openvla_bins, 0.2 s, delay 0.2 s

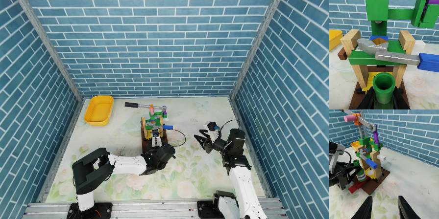R 168 121 793, -69 -34 64, 70 -54 47, 39. L -47 147 889, -12 -58 80, 99 -13 6, 26. Camera 914, 0 -64 -77

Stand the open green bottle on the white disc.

128 128 128 128 128 128 110 128 128 128 128 128 128 0
